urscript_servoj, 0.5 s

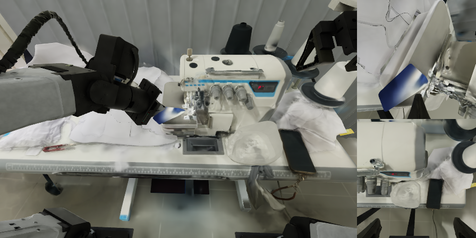R joints -12 77 99 -84 -6 -11, 274 -269 307, 47 1 -88, 1 -100 -1, 93. L joints -20 74 49 -23 15 -68, 318 68 151, 53 -46 -71, 45 -56 70, 0. Camera -9 4 468, 66 3 -75, 3 -100 -2
servoj([-0.2052, 1.3363, 1.7195, -1.4718, -0.1088, -0.1931]) # right
rq_move(0) # right
servoj([-0.3475, 1.2857, 0.8610, -0.4032, 0.2554, -1.1843]) # left
rq_move(255) # left

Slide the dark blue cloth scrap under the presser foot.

servoj([-0.3480, 1.3396, 0.8786, -0.4098, 0.2579, -1.1770]) # left
